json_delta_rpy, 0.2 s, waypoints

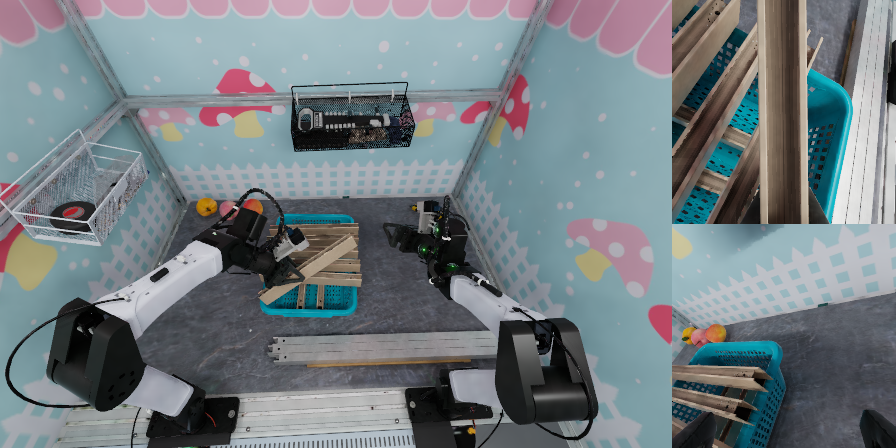R 405 -226 201, 85 45 -28, 29 -83 -47, 86. L 274 55 174, 2 -74 -67, -90 -30 32, 19. Camera -90 -22 795, 65 -3 -76, -4 -100 1

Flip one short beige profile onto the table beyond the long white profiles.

{"right": {"position": {"x": 4.1, "y": 34.9, "z": 26.8}, "rotation": {"roll": 9.6, "pitch": 1.1, "yaw": 9.1}, "grip": 0.90}, "left": {"position": {"x": 17.2, "y": -17.8, "z": 45.0}, "rotation": {"roll": -15.7, "pitch": 1.8, "yaw": 5.1}, "grip": 0.00}}
